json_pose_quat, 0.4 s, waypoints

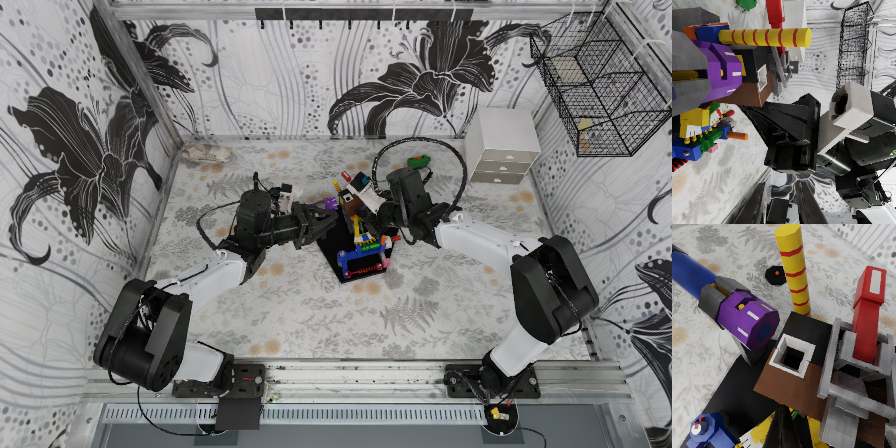R 366 -14 145, 46 63 -63, 81 -58 1, 0. L 310 57 202, 37 -90 -23, 8 -22 97, 19. Camera -125 39 903, 52 1 -86, 0 -100 -1
{"right": {"position": [0.366, -0.014, 0.145], "rotation": [0.194, -0.802, -0.413, -0.384], "gripper": 0.000}, "left": {"position": [0.310, 0.057, 0.202], "rotation": [0.607, 0.771, 0.150, 0.122], "gripper": 0.019}}

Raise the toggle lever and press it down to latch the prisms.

{"right": {"position": [0.361, -0.024, 0.151], "rotation": [0.187, -0.809, -0.406, -0.381]}, "left": {"rotation": [0.608, 0.770, 0.149, 0.122], "gripper": 0.020}}
